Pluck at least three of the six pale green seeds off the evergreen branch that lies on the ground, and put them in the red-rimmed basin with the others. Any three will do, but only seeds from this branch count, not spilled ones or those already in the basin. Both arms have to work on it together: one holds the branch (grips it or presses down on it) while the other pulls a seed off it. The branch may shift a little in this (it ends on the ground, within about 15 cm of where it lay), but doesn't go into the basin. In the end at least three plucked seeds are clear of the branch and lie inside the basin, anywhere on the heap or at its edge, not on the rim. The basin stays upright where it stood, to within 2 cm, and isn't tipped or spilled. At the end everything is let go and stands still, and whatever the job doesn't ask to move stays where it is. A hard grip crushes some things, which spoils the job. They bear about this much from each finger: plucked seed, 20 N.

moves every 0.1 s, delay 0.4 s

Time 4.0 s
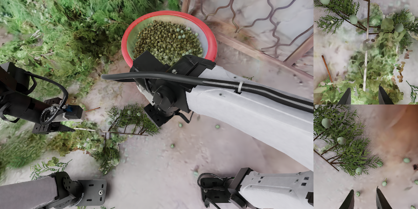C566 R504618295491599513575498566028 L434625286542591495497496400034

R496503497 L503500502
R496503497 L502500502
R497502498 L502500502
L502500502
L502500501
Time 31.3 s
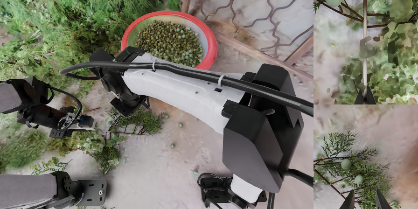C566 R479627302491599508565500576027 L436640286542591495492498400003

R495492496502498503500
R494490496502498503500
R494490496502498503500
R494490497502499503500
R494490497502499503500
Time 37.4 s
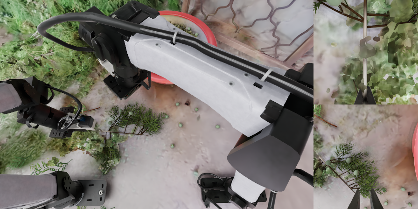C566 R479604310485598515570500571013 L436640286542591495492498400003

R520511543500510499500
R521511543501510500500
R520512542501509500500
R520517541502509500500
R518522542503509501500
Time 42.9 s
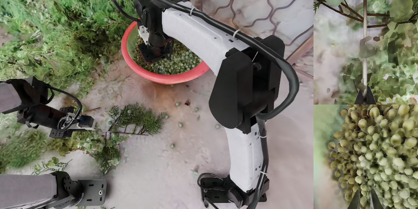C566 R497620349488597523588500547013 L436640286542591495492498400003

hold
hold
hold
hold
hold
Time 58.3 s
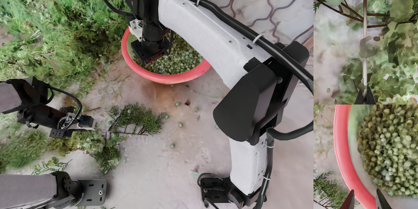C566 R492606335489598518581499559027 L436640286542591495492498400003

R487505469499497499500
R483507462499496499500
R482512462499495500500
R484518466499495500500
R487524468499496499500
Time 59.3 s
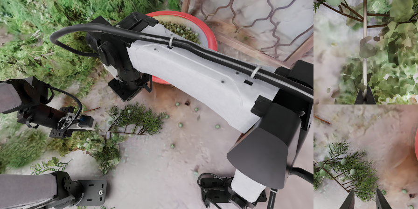C566 R479614307488599512568500573027 L436640286542591495492498400003

R497511492
R497509494
R497508495500498500500
R497508495
R496509494
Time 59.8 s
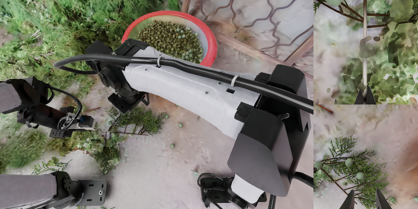C566 R478621303488599510566500575027 L436640286542591495492498400003

R496510494499498500500
R497510494
R497508495
R498507496
R497505497
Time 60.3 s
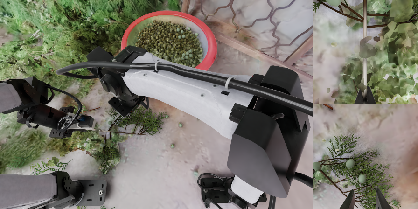C566 R478624302488599510565500576027 L436640286542591495492498400003

R498505497
R498505497
R498505497
R498504497
R499504498
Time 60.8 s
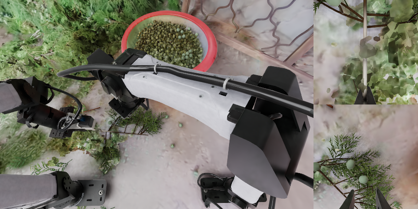C566 R478625302488599510565500576027 L436640286542591495492498400003

R499504499
R500503499
R500503499
R500503499
R500503500
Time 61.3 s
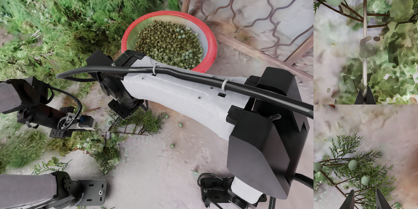C566 R477625301488599510564500577027 L436640286542591495492498400003

R500503500
R500503500
R500503500
R500502500
hold
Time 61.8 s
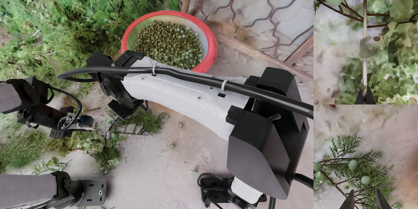C566 R477625301488599510564500577027 L436640286542591495492498400003

hold
hold
hold
hold
hold
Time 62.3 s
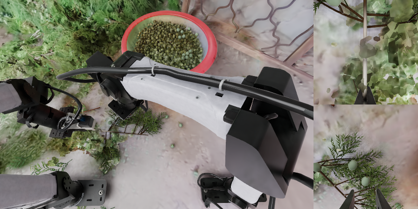C566 R477626301489599510564500577027 L436640286542591495492498400003

hold
hold
hold
hold
hold
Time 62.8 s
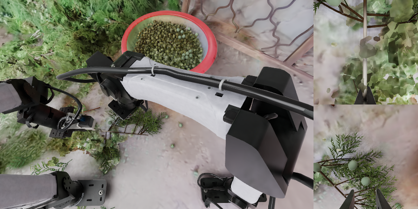C566 R477626301489599510564500577027 L436640286542591495492498400003

hold
hold
hold
hold
hold
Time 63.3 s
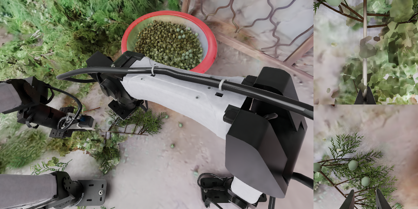C566 R477626301488599510564500577027 L436640286542591495492498400003

hold
hold
hold
hold
hold
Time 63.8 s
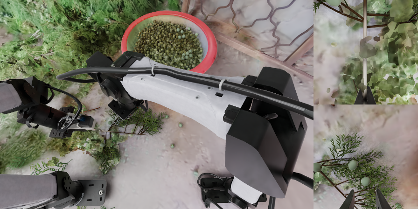C566 R477626301488599510564500577027 L436640286542591495492498400003

hold
hold
hold
hold
hold
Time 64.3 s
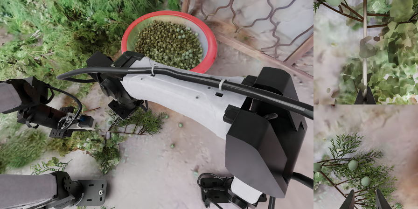C566 R477626301488599510564500577027 L436640287542591495492498400003

hold
hold
hold
hold
hold
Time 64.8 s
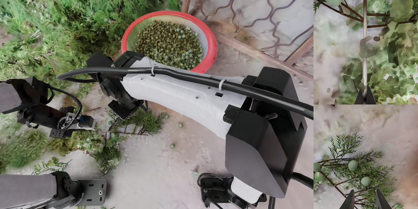C566 R477626301488599510564500577027 L436640287542591495492498400003

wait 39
R499511501
R498522502
R499528501
R505532497498499497500
R507524495498499496495
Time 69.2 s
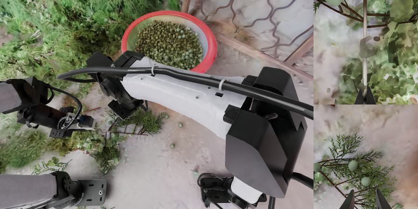C566 R477626301488599510564500577027 L436640287542591495492498400003

R507515495498500497495
R507510495499500498494
R506509495499500498494
R507508495499500498494
R506507496499500498494
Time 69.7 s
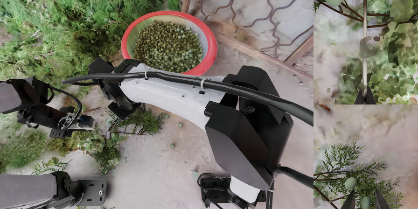C566 R474633303487598511564500577024 L436640287542591495492498400003

R505505497
R503502498
R503502498
R503502498
R503499498
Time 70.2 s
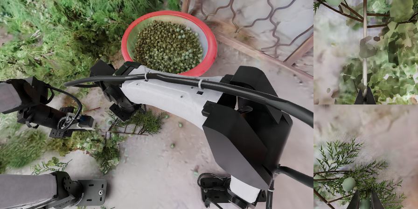C566 R475634303488599510564500577014 L436640287542591495492498400003

R503496498
R502485498
R502474498
R499458501
R490442507503500505500
R486448510505500507500
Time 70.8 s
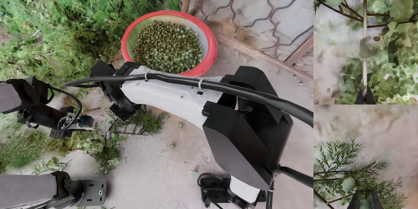C566 R476634302488599510564500577013 L436640287542591495492498400003

R487460510506500508500
R491473506505500506500
R493477505504500505500
R493477505503500505500
R493477505503500505500
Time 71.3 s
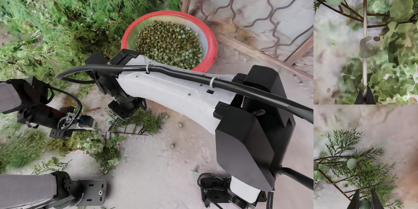C566 R478626301493599507564499577013 L436640287542591495492498400003

R493479505504500505500
R495485504503500504500
R498493501
hold
R500502500
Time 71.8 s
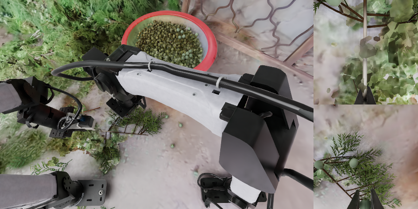C566 R476622302490599509564500577013 L436640287542591495492498400003

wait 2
R500502500
R500502500
R500502500
R500502500
R500502500
R500502500
R502492504500502500500
R504482509501504500500
R508470521502508501500
R512463531503511502500
R516470540503513503500
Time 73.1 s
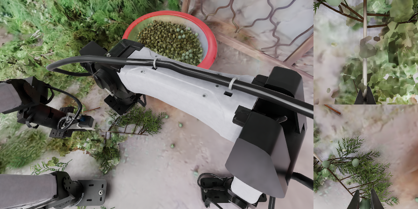C566 R476619302488599510564500577013 L436640287542591495492498400003

R518482543503513502500
R518494539501512500500
R518504539500511499500
R519508541500511499500
R520510540500510499500
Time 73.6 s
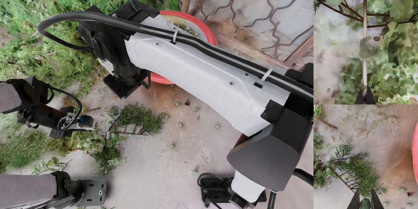C566 R480603313484597516571500570013 L436640287542591495492498400003

R520510541500510499500
R520510541501510500500
R519510540501509500500
R520515540502509501500
R519520541504509501500
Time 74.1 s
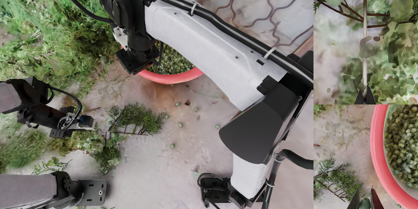C566 R486601327484597520580501561013 L436640287542591495492498400003

R517522538504508501500
R514532524499505498500
R511541513495503496500
R508544507493501495500
R508542505493501495500
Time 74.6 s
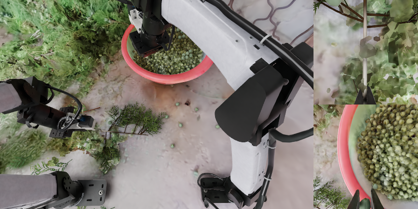C566 R492601343483594528587501550013 L436640287542591495492498400003

R508537505494501496500
R508530504495501497500
R507528502496501497500
R506528501496500497500
R506529500496500497500
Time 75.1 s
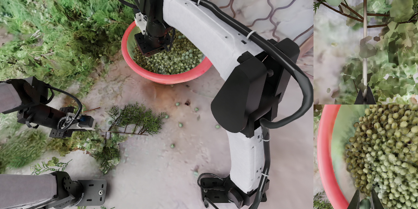C566 R494609349485595527588501547013 L436640287542591495492498400003

R505529499496500497500
R506530499496501497500
R506528499496501498500
R506524499496501498500
R506520499496501498500
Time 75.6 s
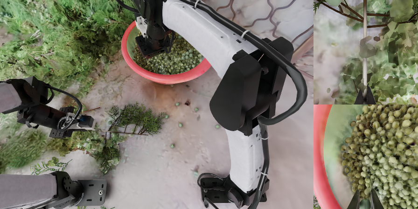C566 R495613349485595526588500548013 L436640287542591495492498400003

R506519499497501498500
R506519500497501498500
R506518499497501498500
R505514500497501498500
R503511500
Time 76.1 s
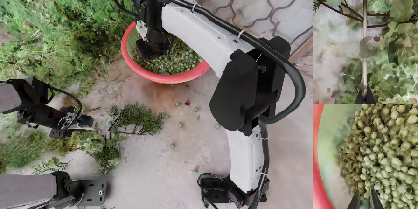C566 R495615349486596526588500548013 L436640287542591495492498400003

R502507500
R501502500
hold
hold
hold
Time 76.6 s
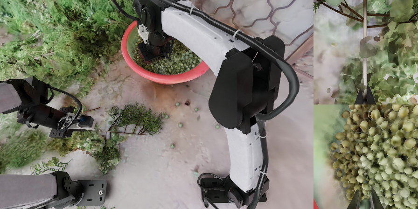C566 R496620349488597523588500547013 L436640287542591495492498400003

R499499500500500500514 L500500500500500500531
R499499500500500500514 L500500500500500500531
R499499500501500500507 L500500500500500500520
hold
hold
hold
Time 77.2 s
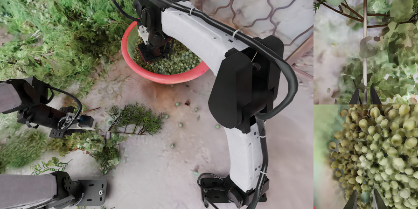C566 R496620349488597523588500547027 L436640287542591495492498400032

R500486499501500500524 L500490500
R500473500502500501524 L500480500
R499451502507500504511 L499461502
R497432506514500507500 L497448507503500501500
R498432503515500508500 L496444508504500502500
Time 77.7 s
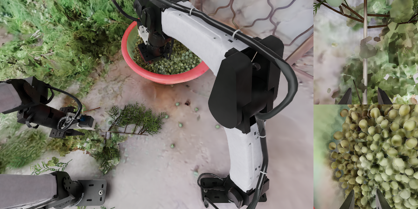C566 R496620349488597523588500547039 L437640286542590494492498400032

R499429502515500508500 L496446508504500502500
R499444502512500506500 L497463506503500501500
R499462503508500504500 L497478505503500501500
R501475501505500502500 L498487502
R501478501505500502500 L499487501
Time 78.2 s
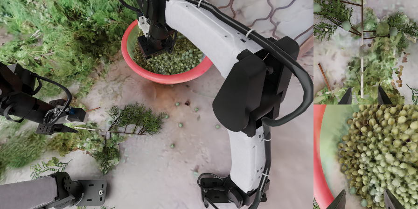C566 R497607349484594529588501547050 L437621286543590493492496400032

R500478500505500502500 L498487502
R500479500505500502500 L498489502
R501479501505500502500 L498492502
R501481501504500501500 L499494501
R501488501 L499494501
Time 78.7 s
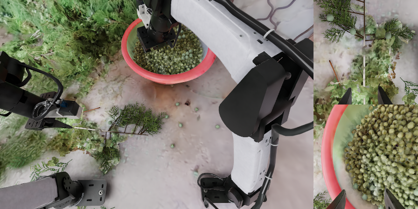C566 R496603350482593532588501547050 L436615287543590494492497400032

R501496500 L499495501
R501502499 L499495501
R500503500 L499496501
R500503500 L499497501
R500503500
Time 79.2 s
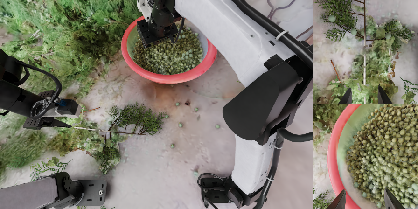C566 R496597350480591537588500547050 L436614287543590494492497400032

R500503500
R500503500
R500503500
R500503500
R500503500
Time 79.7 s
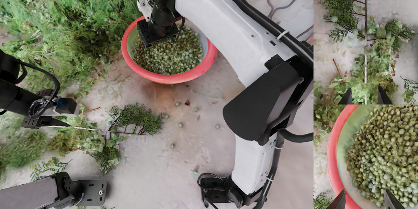C566 R497597350481591537588500547050 L436613287542590495492498400032

R500503500
R500503500
R500503500
R500503500
R499503500
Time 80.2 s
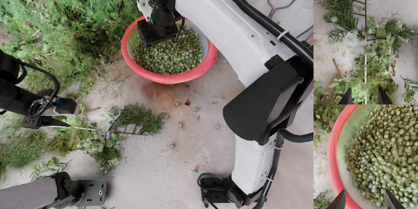C566 R497597350481591537588500547050 L436613287542590495492498400032

R500503500
R500503500
R500503500
R500503500
R500502500
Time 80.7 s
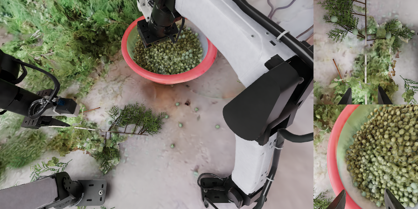C566 R497597350481591537588500547050 L436613287542590495492498400032

done
